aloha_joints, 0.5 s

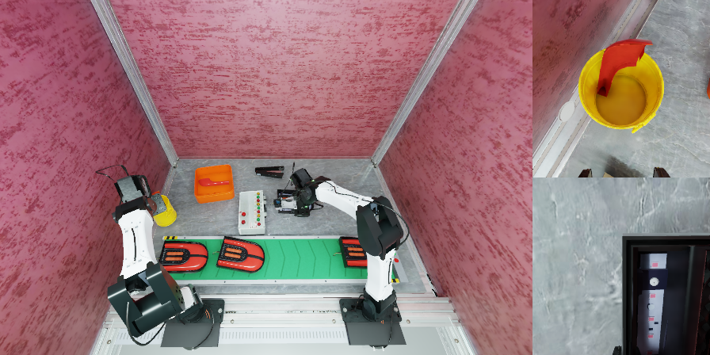R joints 30 116 87 -47 -8 -62, 368 -67 64, 14 23 -96, 99 3 15, 3. L joints 29 75 64 -41 0 0, 308 479 204, 53 30 -79, 50 -87 0, 35. Camera -120 67 892, 64 -1 -77, -1 -100 1
[0.514, 1.311, 1.118, -0.715, -0.004, -0.002, 0.38, 0.525, 2.021, 1.515, -0.814, -0.141, -1.080, 0.04]

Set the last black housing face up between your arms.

[0.514, 1.311, 1.118, -0.715, -0.004, -0.002, 0.37, 0.524, 2.032, 1.459, -0.770, -0.186, -1.089, 0.00]
